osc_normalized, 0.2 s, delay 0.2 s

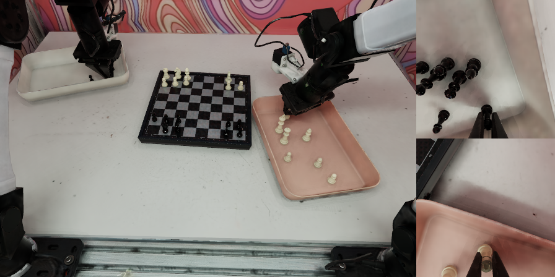R 347 -183 32, 34 19 -92, 49 -87 0, 11. L 475 277 26, 12 0 -99, -6 -100 0, 7. Camera -141 -8 483, 66 2 -75, 3 -100 0

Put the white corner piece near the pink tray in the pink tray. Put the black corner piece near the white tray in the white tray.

[-0.004, -0.001, -0.003, 0.000, 0.000, 0.000, 0.46, 0.000, 0.000, -0.002, 0.000, -0.004, -0.003, 0.53]
